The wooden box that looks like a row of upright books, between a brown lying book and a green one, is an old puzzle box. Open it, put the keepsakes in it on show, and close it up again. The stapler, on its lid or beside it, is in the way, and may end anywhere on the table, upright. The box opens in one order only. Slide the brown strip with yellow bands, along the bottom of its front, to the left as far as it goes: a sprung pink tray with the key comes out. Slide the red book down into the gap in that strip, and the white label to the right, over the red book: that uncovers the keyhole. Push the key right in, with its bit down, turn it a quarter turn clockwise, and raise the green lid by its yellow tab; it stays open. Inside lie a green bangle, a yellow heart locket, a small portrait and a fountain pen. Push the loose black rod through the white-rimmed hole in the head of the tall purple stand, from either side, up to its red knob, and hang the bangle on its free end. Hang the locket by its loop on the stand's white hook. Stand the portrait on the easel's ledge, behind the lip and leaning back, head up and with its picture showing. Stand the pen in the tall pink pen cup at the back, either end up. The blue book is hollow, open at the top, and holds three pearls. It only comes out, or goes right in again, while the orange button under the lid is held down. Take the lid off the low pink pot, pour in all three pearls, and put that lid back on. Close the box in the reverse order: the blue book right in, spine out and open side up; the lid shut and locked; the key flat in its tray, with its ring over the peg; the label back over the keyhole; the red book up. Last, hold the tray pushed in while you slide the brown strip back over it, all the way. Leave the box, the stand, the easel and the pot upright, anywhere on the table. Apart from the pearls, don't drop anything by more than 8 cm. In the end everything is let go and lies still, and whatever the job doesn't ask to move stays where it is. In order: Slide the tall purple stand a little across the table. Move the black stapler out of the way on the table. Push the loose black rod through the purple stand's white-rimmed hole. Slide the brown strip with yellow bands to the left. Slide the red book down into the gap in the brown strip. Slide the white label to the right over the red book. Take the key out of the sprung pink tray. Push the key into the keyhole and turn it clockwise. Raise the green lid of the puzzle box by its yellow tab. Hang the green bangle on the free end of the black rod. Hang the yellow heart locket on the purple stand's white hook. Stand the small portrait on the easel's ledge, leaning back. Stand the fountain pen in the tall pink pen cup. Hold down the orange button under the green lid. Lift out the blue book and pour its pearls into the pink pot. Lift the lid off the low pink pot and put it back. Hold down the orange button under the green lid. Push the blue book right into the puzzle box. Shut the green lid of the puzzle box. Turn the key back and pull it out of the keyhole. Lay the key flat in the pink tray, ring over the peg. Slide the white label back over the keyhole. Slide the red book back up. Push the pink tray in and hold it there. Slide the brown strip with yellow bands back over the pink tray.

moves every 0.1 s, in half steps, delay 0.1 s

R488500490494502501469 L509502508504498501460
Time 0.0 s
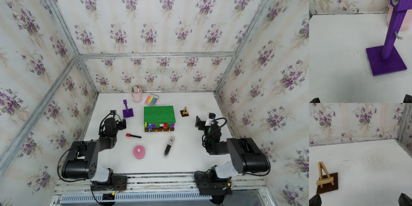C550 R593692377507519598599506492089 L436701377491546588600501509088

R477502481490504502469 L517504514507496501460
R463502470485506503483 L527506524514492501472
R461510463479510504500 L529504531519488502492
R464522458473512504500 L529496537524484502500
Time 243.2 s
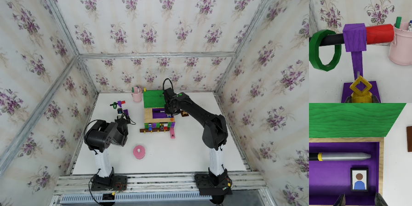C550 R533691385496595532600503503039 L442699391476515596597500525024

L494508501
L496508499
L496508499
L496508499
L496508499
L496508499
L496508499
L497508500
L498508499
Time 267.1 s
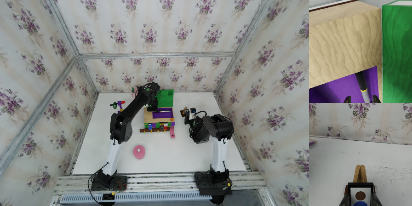C550 R569707400482514597598500518029 L506692392521595524507474596026

R500492500
R500494500
R500494500
R500494500
R500496503
R499496507
R497496513
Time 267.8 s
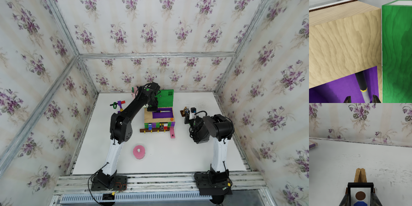C550 R569706401482514597598500518029 L506692392521595524507474596026

R497500516503500500490
R497506513
R498518512
R498528512
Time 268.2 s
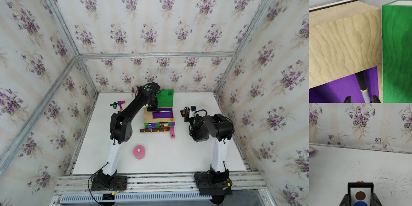C550 R569703404482509598598500518029 L506692392521595523507474596026

R498532509
R499534504493500499490
R500532503493500499490
R499532502493500499490
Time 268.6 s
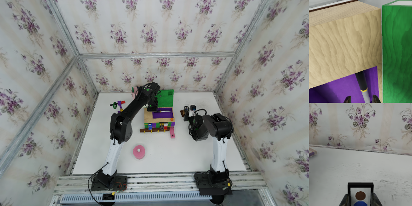C550 R569704405482509598598500518029 L506692392521595523507474596026

R500528500493500499490
R501528498493500499490
R500528497494500498490
R500528497493500499490
R500526497493500499490
R500526497
R500526497
R500526497
R500526497
R500526497
R501524498
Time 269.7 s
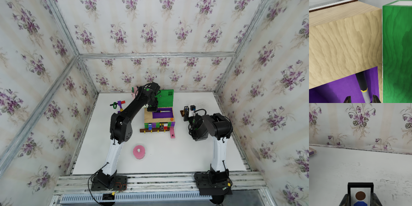C550 R569705405482510598598500518029 L506692392521595523507475596026

R500520497
R498514499
R500510500
R500510500
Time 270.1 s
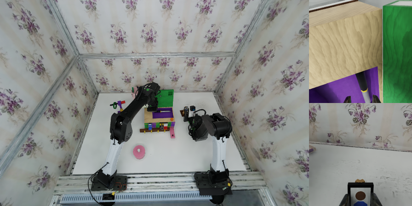C550 R569706405482511598598500518029 L506692392521595523507475596026

R500510500
R500510500
R500510500
R500510500
R500510500
R501506498
R500504500
hold
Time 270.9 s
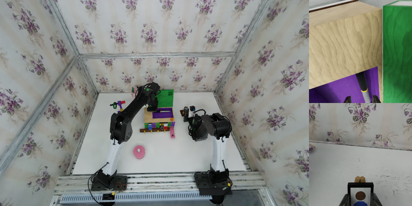C550 R569707405482512598598500518029 L506692392521595523507475596026

hold
R498502499
R500504497
R500508497
R500514497
R500514497497502500490
R500510497
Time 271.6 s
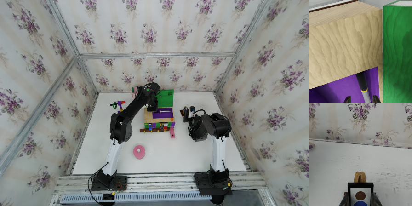C550 R569708405482512598598500518029 L506692392521595523507475596026

R501512496
R503514497496502499490
R503514497
R503514497
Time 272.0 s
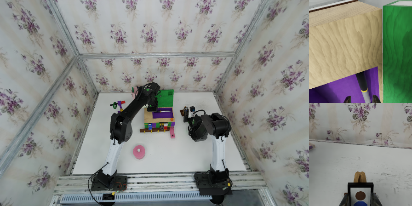C550 R569708405482512598598500518029 L506692392521595523507475596026

R503514497
R503514497
R503514497
R503512497
R503514497
R503514497
R503512497
R503512497
R503512497
R503512497
R503512497
R503512497
R503512497
R503512497
R503512497
R503512497
R500512497
R503512497
R503512497
R503512497
R503512497
R503512497
R503512497
R501510498
R503508500
R502506501
R503506503
R502506504
R501506506500500500490
R501506506
R501506506
R499504504
R496504505
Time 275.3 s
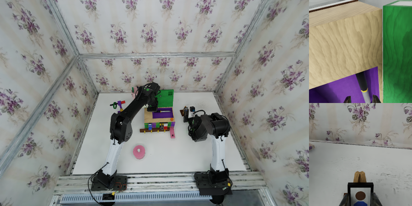C550 R569708405482511598598500518029 L506692392521595523507475596026

R496504505
R496504505
R499504504
R499504504
R497504503
R497504503
R497504503
R497504503
R497504500
hold
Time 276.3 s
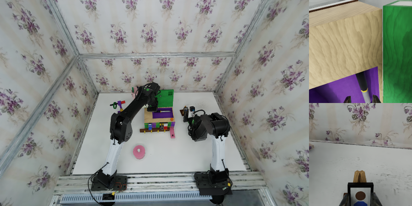C550 R569709406482511598598500518029 L506692392521595523507475596026

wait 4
R498500499500500500529
R498496499500500500529
R500494500501500498524
R496480502506498499500
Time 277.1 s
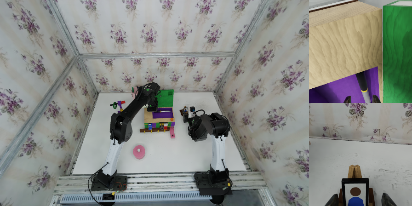C550 R570711406484515598599501516056 L506692392521595523507475596026

R494480501507498501500
R496478502507498501500
R496454505517498501500
R494436508523498503500
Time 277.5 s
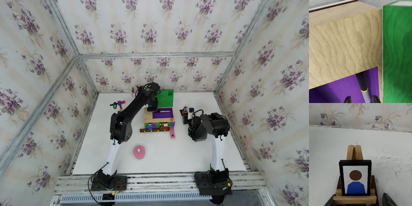C550 R570718404484524596599501517057 L506692392521595523507475596026

R495430509527498504500
R495428509527498504500
R494426511527498504500
R494426511527498504500
R494426511527498504500
R495426509527498504500
R495426509527498504500
R495428509527498504500
R497428510527498504500
R497426510527498504500
R497426510527498504500
R494428511527498504500
R494426511527498504500
R495426509527498504500
R497426510527498504500
R497428510527498504500
R495428509527498504500
R494426511527498504500
R494426511527498504500
R497426510527498504524 L502504501
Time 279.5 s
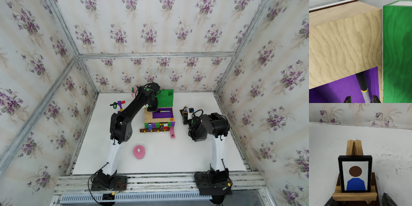C550 R570718404484525595599501517057 L506692392521595523507475596026

R497426510527498504524 L502506501
R496426505527498504513 L502516504497500500500
R496426502527498504500 L505524507
R498424490525498504500 L508534509496500502500
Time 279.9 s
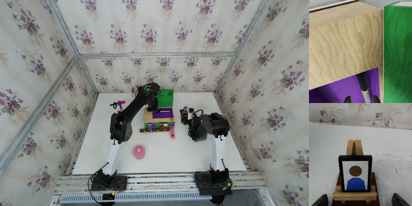C550 R570718404484525596599501517080 L506692392521595523507475597026

R498422480523498503500 L510544510495500503500
R500414469523498503500 L508552512492500504500
R499404466525498504500 L508554512492500504500
R500386469529498505500 L505548509493500502500
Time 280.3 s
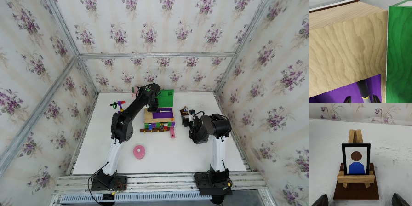C550 R571717396484528595599500517080 L506697393520596521508477597026

R499376473533498506500 L506540505495500503500
R497376482535498505500 L506534505
R497386487533498506500 L506534505
R496396489532498505500 L505534507
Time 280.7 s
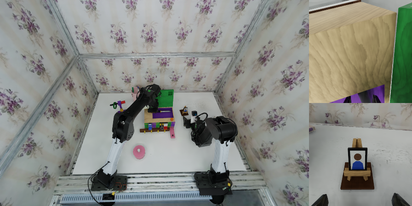C550 R572709392484524596599500517080 L506698393520596520508478597026

R496404492530498504500 L504534508
R495410493529498505500 L503534505496500502500
R495410496529498505500 L503534505
R497414497529498505500 L503534505
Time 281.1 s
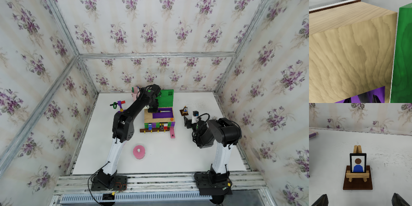C550 R572706389484523596599500517080 L507698393520596520508478597026

R495414496529498505500 L503532505
R495414496529498505500 L503532505
R495414496529498505500 L505530504
R496418502529498505500 L505530504
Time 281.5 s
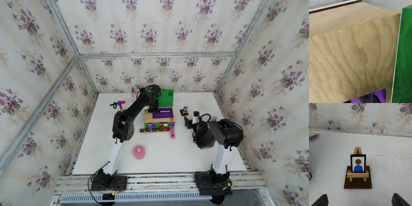C550 R573705388484522596599500517080 L507699393520596520508478597026

R495422503527498504500 L505530504
R493426505527498504500 L503530505
R495426506527498504500 L505530504
R493426505527498504500 L505530504
R493426505527498504500 L505530504
R495426506527498504500 L503530505
R493426505527498504500 L503530505
R493426505527498504500 L505530504
R495426506527498504500 L505530504
R495426506527498504500 L505528504
R493426505527498504500 L503528505
R493426505527498504500 L503528505
R495426506527498504500 L503528505
R493426505527498504500 L505528504
R493426505527498504500 L505528504
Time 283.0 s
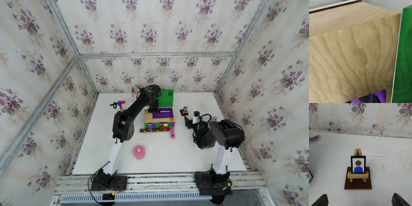C550 R573704388484522596599500517080 L507700393519596519508479597026

R495426506527498504500 L503524505
R495426506527498504500 L503516505
R493426505527498504500 L503514505
R493426505527498504500 L505514504
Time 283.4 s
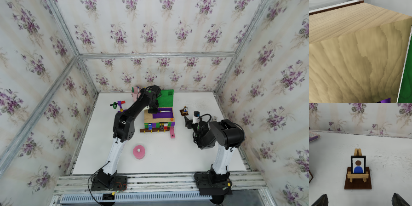C550 R573704388483521596599500517080 L507701393519596519508479598026

R495426506527498504500 L505514504
R495426506527498504500 L503514505
R495426506527498504500 L503514505
R493426505527498504500 L503514505
R493426505527498504500 L505514504
R493432505525498504500 L505514504
R495438503525498504500 L503514505
R495440503523498503500 L503514505
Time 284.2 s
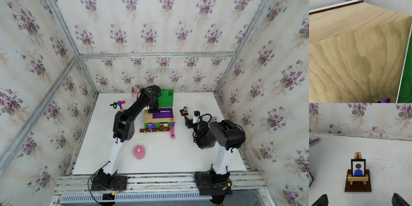C550 R573703388483520597599500517080 L507701393519596519508479598026

R495440503523498503500 L503514505
R495440503523498503500 L505512504
R495440503523498503500 L503512505
R495440503523498503500 L502510504
R495444503522498505500 L502508504
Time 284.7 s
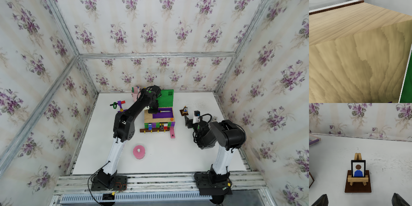C550 R573700388483518597599500517080 L507701393519596519508480598026

R495458503517498504500 L503508503
R496474502512498502500 L503508503
R496484502509498502500 L503508503
R496486502506498502500 L503508503
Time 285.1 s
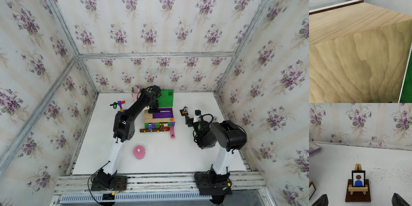C550 R572697389483512598599500517080 L507701393519596519508480598026

R497488500506498502500 L503508503
R497490500 L503508503
R497490500 L502508504
R497490500 L502508504
R497490500 L502508504
R497490500 L503508503499500502474
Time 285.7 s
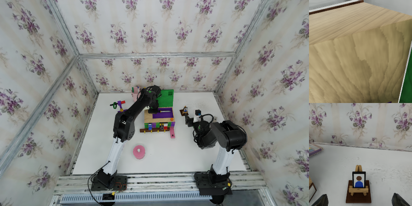C550 R572696389483512598598500517080 L507701394519596519508480598026

R497490500 L503508503499500502474
R497492500 L500506497497500500487
R497492500 L495506496496500502487
R497496500 L497506495496500502487
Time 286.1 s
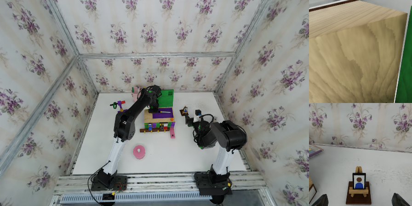C550 R572695389483510598598500518080 L507702395519596519508479597013

L497506495
L498506493
L497506495
L498506493
L498506493
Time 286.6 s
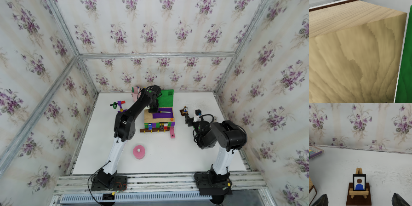C550 R572695389482509598598500518080 L507702395519596519508479597013

L498506493
L497506495
L497506495
R500504500 L497506495
R502504501 L498506493
R500504500 L498506493
R500504500 L498506493
R502504501 L498506493
R502504501 L498506493
R502504501 L498506493
R502504501 L497506495
R502504501 L497506495
R502504501 L497506495
R502504501 L498506493
L499506494
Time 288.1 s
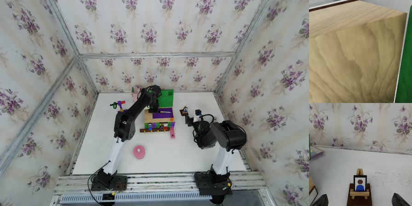C550 R572695389482509598598500518080 L507702395519596519508479597013

L499506494
L497506495
L497506495
L497506495
L499506494
R496498499497498497460 L498502496
R490496497491496495460 L498496496
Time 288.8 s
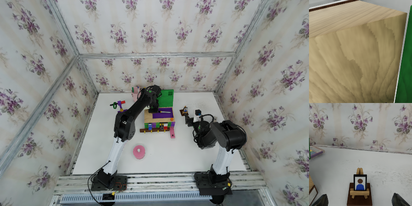C550 R572695389482510598598500518062 L507702395519596519508479597013

R482492493488494493460 L497480495
R478482492486492492460 L498466493500500500490
R473482491486490489467 L493436492507500498490
R473490491482490488490 L492408494515502494490
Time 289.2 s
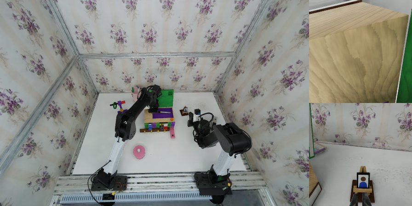C550 R570693388479516597598500521000 L506701393517597516508482598013

R479500494484492487500 L494410501518502494490
R478502492482490488500 L480396502528514500490
R476500491480490486500 L463388501535524510490
R470490489480488486500 L450392501539532519490
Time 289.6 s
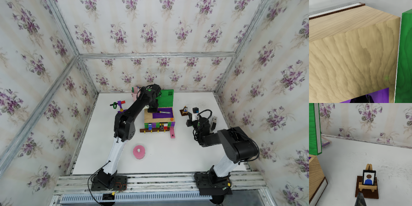C550 R567694386477525594597497525000 L504696391516597517514481597013

R468482489481486485500 L444394509544536522490
R469488488480486484500 L442404518544538525490
R471496485477486484500 L441412525545538526490
R473498483475486483500 L443412536547538528490
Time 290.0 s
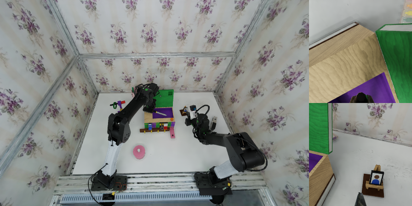C550 R562691385472536589595494532000 L495689389507596527538473588013

R471496482475486483500 L443412542547540528490
R471490482477486484500 L445406548549540529490
R472490480477486484500 L446404551549540529490
R474490479477486484500 L447402553549538529490
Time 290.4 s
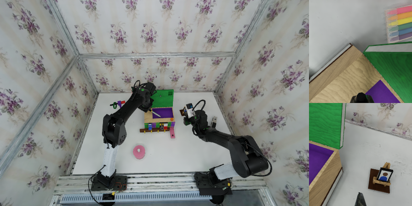C550 R558690384470546584592493537000 L489685392501593536557470576013

R474488479477486484500 L449402554549538529490
R472486477479486485500 L450400555549540529490
R473484476479486485500 L450400555549540529490
R473484476479486485500 L449396557550540530490
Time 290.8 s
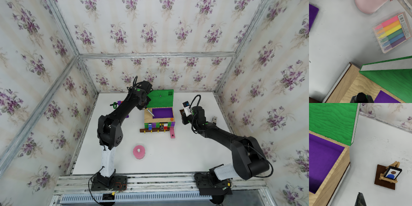C550 R553688383468558575589492544000 L481680397496587548578472556013

R475484477479486485500 L450392555550538530490
R467480474471482482500 L454390560553540530490
R460482467464478478500 L455388562553540530490
R453488462459476475500 L458386569553540530490
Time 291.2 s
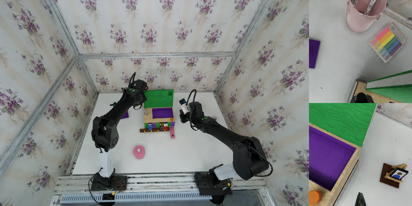C550 R548683382467565568586491550000 L475677402496581558590478538013

R455498454453476472500 L461382574554540528490
R459506446450474470500 L466380580554540528490
R464504445448476469500 L472382580554540528490
R482510449460482476500 L484390561546532519490
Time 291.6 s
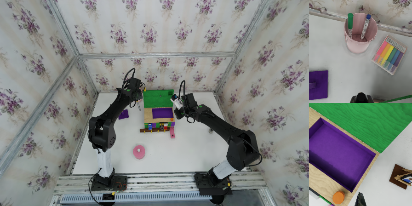C550 R539679381468580551579492561000 L468671412496573569598488517013

R490520448462484477500 L491394559544530515490
R495528449464486478500 L492400558543528514490
R489522460465486480500 L491400559541526513490
R492514465474488487500 L494408552538518507490
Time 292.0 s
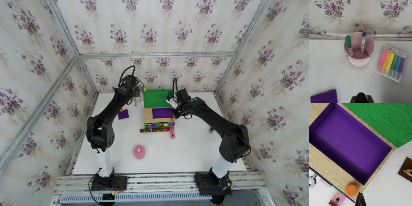C550 R535682377474590534574496567000 L465667418500566575600497502013

R500518469480490489500 L498416544535514505490
R504520473483494492500 L502424535530510501490
R504520480488494493500 L501426534528508500490
R500518484489494494500 L498426534528506500490
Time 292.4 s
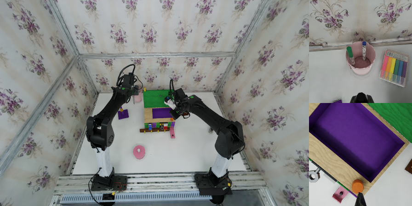C550 R536685375476593528573498568000 L465665420502564577600501497013

R500514484491494495500 L496426533530506498490
R500516487491494495500 L498426532528504497490
R500518487491494495500 L499428527527504496490
R500512487493494497500 L500430526527502496490
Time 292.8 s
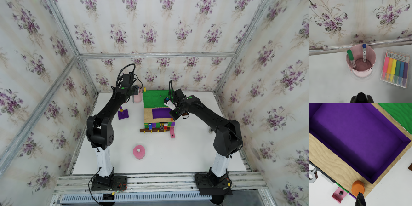C550 R536688375477594526573499568000 L465665421503563578600502495013

R500506487493494497500 L500430523527502496490
R500502487495496496500 L500430523526500493490
R500500487495496496500 L500430523526500493490
R500498487497496497500 L500432523525500494490
